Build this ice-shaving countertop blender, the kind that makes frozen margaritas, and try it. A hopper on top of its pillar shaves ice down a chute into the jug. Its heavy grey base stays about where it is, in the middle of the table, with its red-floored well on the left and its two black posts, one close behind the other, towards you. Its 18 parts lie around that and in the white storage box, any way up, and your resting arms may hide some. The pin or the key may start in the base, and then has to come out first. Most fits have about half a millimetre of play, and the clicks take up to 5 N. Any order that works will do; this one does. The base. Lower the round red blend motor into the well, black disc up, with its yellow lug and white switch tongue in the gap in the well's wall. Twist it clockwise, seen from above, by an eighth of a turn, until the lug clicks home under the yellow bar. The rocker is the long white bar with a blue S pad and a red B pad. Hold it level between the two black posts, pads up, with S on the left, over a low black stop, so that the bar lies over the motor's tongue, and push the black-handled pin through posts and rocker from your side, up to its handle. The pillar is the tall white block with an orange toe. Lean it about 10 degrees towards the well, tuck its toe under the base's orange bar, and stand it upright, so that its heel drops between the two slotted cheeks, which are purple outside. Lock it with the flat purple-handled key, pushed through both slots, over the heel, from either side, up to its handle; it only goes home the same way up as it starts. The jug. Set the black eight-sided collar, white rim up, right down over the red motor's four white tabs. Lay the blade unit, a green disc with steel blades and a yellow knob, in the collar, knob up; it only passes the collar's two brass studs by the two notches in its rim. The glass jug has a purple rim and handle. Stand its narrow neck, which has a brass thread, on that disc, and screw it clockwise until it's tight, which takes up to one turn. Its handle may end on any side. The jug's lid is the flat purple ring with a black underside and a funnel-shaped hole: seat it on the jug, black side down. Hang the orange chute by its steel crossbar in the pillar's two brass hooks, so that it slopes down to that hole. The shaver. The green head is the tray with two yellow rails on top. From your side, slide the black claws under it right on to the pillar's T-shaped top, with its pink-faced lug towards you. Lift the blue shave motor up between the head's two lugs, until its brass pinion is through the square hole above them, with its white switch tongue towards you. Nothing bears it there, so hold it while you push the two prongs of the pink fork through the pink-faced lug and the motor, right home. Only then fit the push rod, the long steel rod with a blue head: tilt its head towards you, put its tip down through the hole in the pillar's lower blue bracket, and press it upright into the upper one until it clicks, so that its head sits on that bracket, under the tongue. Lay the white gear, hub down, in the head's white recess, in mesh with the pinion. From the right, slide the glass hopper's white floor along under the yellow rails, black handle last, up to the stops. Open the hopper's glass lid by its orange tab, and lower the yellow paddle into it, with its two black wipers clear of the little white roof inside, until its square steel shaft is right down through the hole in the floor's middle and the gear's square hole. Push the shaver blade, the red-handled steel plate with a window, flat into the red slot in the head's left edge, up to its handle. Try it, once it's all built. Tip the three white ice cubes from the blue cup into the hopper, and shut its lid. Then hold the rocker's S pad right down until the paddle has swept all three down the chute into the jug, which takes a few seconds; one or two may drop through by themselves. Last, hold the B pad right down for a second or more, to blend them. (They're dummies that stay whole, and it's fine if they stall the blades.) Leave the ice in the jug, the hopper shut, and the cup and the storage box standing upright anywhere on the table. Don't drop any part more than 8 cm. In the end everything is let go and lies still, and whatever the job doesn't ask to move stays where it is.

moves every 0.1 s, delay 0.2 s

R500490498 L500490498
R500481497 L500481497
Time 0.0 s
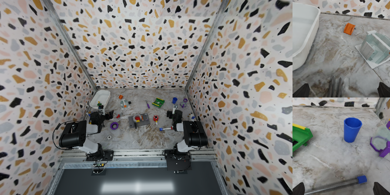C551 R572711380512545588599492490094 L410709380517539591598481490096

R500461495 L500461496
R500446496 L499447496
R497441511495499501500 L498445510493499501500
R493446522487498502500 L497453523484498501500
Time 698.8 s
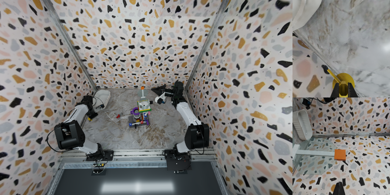C551 R515634381405502530500400507000 L381700362471594519569534436013

R511495491492501499500 L519466510507498500490
R507498490490502499500 L521465507507498500490
R509500490488503499500 L527458510509499500490
R507497491492502499500 L520465508508499501490
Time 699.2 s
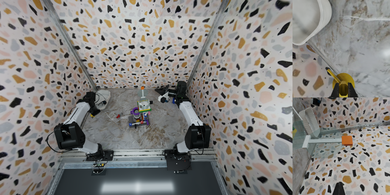C551 R521637382406509534499402521000 L388692366472593524570537438013

R504499491492504498500 L519464504508498500490
R500503491491505498500 L521464502508498500490
R499506491489506497500 L527457504510499499490
R499503492492505498500 L520464503509499500490
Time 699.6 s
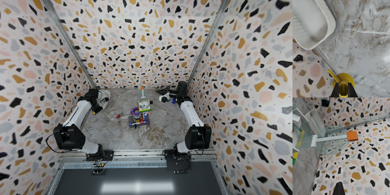C551 R524640382408514536498406533000 L396684369474592530570539441013

R494508492490505497500 L519464500509498499490
R487512491489505497500 L521464497508498499490
R483517490487506496500 L528458497510498498490
R488513491490505498500 L520464498509498499490
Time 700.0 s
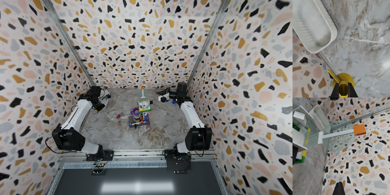C551 R524644381410521539498410543000 L404675370477590536571541443013

R492515492492505498500 L518464494509498498490
R495515493493504498500 L519464491508497497490
R492516491493503498500 L527458491510499496490
R494509491496502499500 L520464493509499497490
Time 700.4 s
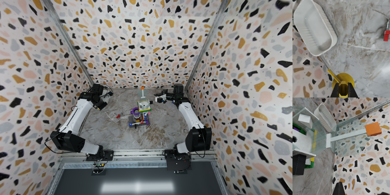C551 R520649380413528541497414552000 L412667370480588542573542446013

R496504492497502500500 L518465490509498497490
R497499493 L519465488509497496490
R497496493 L526460487510498494490
R496496492 L518466489509498496490
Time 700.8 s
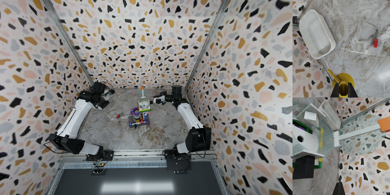C551 R519653380415532541497417556000 L420658368484586548575542449013

R496496492 L518467491509498494490
R496496492 L522468492509498493490
R496496492 L530463493511499491490
R496496492 L523471496509499493490
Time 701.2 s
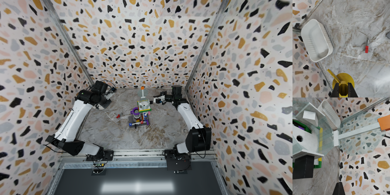C551 R519653380415532542497418557000 L427650365490584554578540451013

R497496494 L524477501508498492490
R499497497 L528480505507498491490
L538477508508499488490
L529481508507499491490
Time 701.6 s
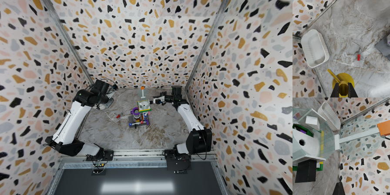C551 R519652378415531542497418557000 L436642363499580560581536453013

L530482509507499489490
L536481511508500488490
L546477513509501485490
L537480512508501488490
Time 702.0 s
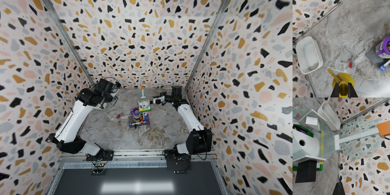C551 R519652378415531542497418557000 L445639364506578562584530455013

L537480510508501487490
L539478508508501485490
L548475508508502483490
L538478508507501486490
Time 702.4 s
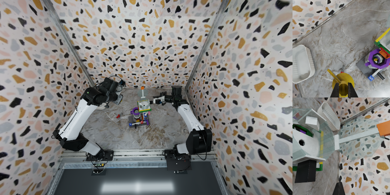C551 R519652378415531542497417556000 L456636365515574565586523454013

L539479507506501486490
L541479504506501485490
L549475502506503483490
L538479503506502486490
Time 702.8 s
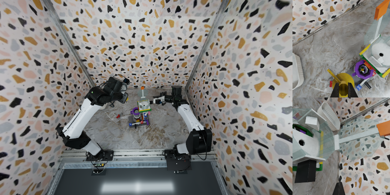C551 R519652378415531542497417556000 L467633366525570567587514453013

L538478502505502485490
L541478500505502484490
L548477498505503483490
L548490503504503485490
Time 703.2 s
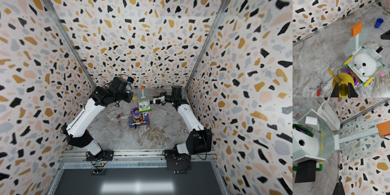C551 R519652378415531542497417556000 L478630365534566567587504452013

L543501508504501488490
L533504511504500491490
L527509510504500494490
L521507510505500494490
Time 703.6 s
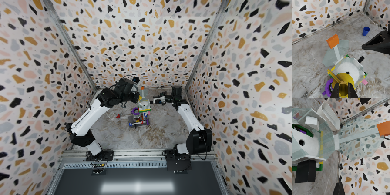C551 R519652378415531542497417556000 L489630365543562566586495449013

L518507509505500495490
L514501506506500495490
L512491504507500493490
L509489503507501493490
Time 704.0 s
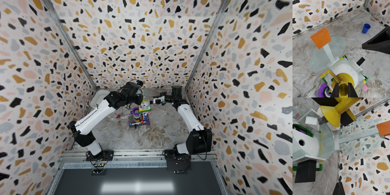C551 R519652378415531542497417556000 L494640367542564564586494450013

L507486501508500494490
L505484500508500494490
L505483500508500494490
L505484501507500494490
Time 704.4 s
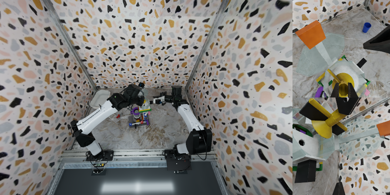C551 R519652378415531542497417556000 L496644368542564564586494449013

L504483501507500494490
L504481500507500495490
L503479499507500495490
L503478499507500495490
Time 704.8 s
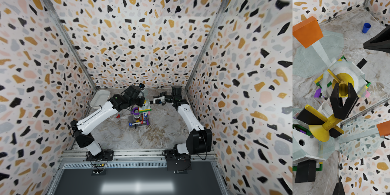C551 R519652378415531542497417556000 L496646369543563565586493449013

L503478499506500495490
L502479499506500495490
L502479499506500495490
L502479499506500496490
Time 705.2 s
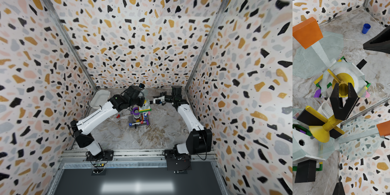C551 R519652378415531542497417556000 L497646369543562565586493449014

L502479499506500496490
L502479499506500496490
L502479499506500496490
L502479499506500496490
L502480499506500496490
L501482500505500496490
L501487501504500497490
L501492501503500498490
L501495501
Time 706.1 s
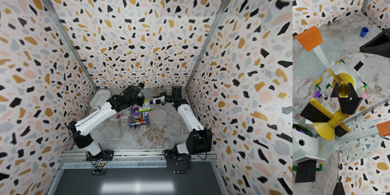C551 R519652378415531542497417556000 L497643368545559567586492449014

L500496501
L500497501
L500498501
hold
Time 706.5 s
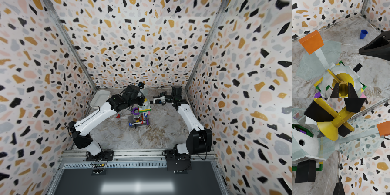C551 R519652378415531542497417556000 L497641368546558568585492449014

hold
L501502501499500503490
L502505502497501506490
L503509502496501508490
L505519503494501511490
L504530503492501514490
L504532502491501515490
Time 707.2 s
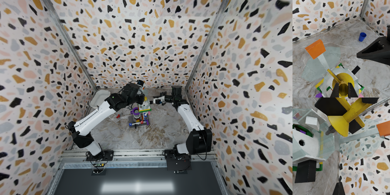C551 R519652378415531542497417556000 L497637368547557568585491449014

L502528501492501514490
L501524500493501512490
L500522500494501510490
L500520500495501508490
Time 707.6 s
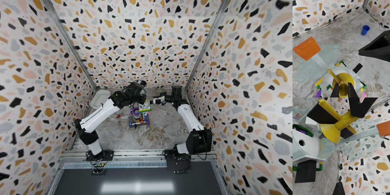C551 R519652378415531542497417556000 L499641369542564565586496449014

L501519500496501507490
L501517501497501506490
L502516502497501506490
L502516502497501505490
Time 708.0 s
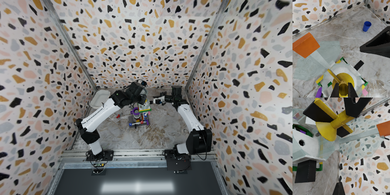C551 R519652378415531542497417556000 L498642369540566563586497449014

L503516502497501505490
L503516502497501505490
L503516502497501505490
L503516502498501505490
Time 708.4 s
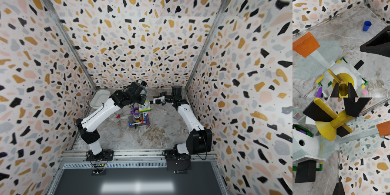C551 R519652378415531542497417556000 L498642369540567563586498448014

L503516502498501505490
L503516502497501505490
L503516502497501505490
L503516502497501505490
L503516502497501505490
L503516502497501505490
L502515502498501504490
L501509501499500503490
L500504500
L500503500
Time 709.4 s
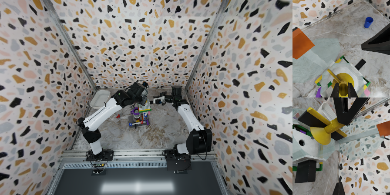C551 R519652378415531542497417556000 L499645369538569562585500448014

L500503500
L499503500
L499503500
L499503500
L499503500
L499503500
L500503500
L500504501499500500490
L500505502
L500507502
L500508502
L500507502
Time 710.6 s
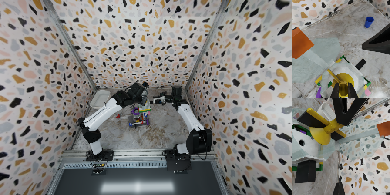C551 R519652378415531542497417556000 L499646369537569562585500448014

L501503502
L501501502501501496490
L501499502501501496490
L500497501502501496490
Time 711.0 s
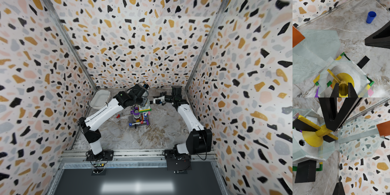C551 R519652378415531542497417556000 L499650369535572560585502448014

L500491500503501495490
L499491500503501494490
L498490499503500494490
L498487499503500494490
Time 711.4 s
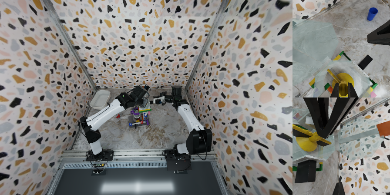C551 R519652378415531542497417556000 L499655370535573559585502448014

L498486499502500494490
L498486499502500495490
L498486499502500495490
L498487499502500495490
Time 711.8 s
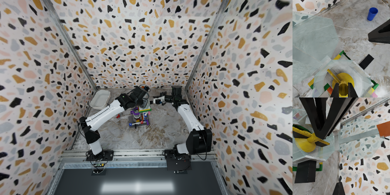C551 R519652378415531542497417556000 L499655370535572560585502448014

L498487499502500495490
L497487499502500495490
L497487499502500495490
L497487499502500495490
L497487499502500495490
L498486499502500495490
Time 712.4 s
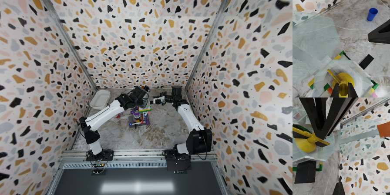C551 R519652378415531542497417556000 L499655370535572560585502448014

L498487499502500496490
L498487499501500496490
L497486499501500496490
L497486499502500496490
L498486499502500496490
L498486499501500496490
L497487499501500496490
L497486499502500496490
L498486499502500496490
L498486499502500496490
L497487499501500496490
L497486500502500496490
L497486499502500496490
L498487499501500496490
L498486499501500495490
L497486499502500496490
L498486499502500496490
L498487499501500496490
L497489499501500496490
L496490499502500496490
L496493499501500496490
L495494499501500496490
L496495499502500495490
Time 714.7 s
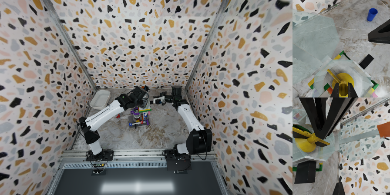C551 R519652378415531542497417556000 L499656370535572560585502448013

L497492499502500495490
L497492499502500495490
L497492500501500495490
L497494500501500495490
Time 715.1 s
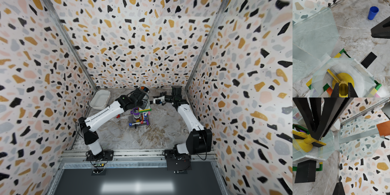C551 R519652378415531542497417556000 L499658369535572560585502448013

L497493499502500495490
L497495499501501496490
L498497500501500496490
L498498500500500497490
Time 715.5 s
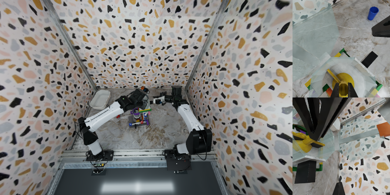C551 R519652378415531542497417556000 L499659369536571561585502448013

L498500500500500497490
L498501500
L500500500500500500490
hold
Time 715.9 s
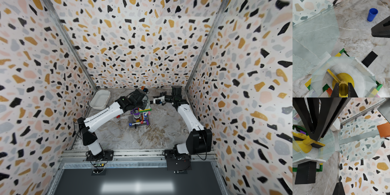C551 R519652378415531542497417556000 L499659369537570561585501448013

hold
L499500502
hold
hold
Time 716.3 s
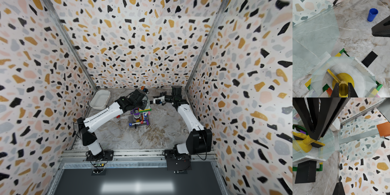C551 R519652378415531542497417556000 L499659369537570561585501448013

L499500502500500500514
L499500502500500500508
L500500501500500500506
hold
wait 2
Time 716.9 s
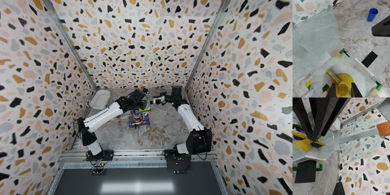C551 R519652378415531542497417556000 L499659369537570561585501448022

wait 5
R508497496 L497492494
R516494492 L493486488
R524492490500500500514 L490476484
R529490491501500501511 L487466480
R526497505498503503519 L480461482
R521503519496505506510 L473464486500500499500
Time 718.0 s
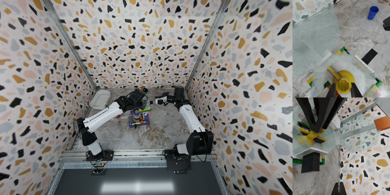C551 R524652377415531543499418558007 L498657368536571561585502447022

R514505523496505506506 L471474489
R516511531494507508512 L465489490498501501500
R519514534493509509512 L459503489497502501500
R522517537493511510506 L453511487496503502500
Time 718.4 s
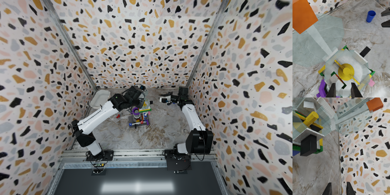C551 R531653380417530546506421561024 L493648365536570561585502447022

R523520536492511510512 L456514485497504501504
R524520534492511511512 L461514484498505499500
R526518533493511511506 L464516483498505499500
R519513524496508508500 L477508488500505497500
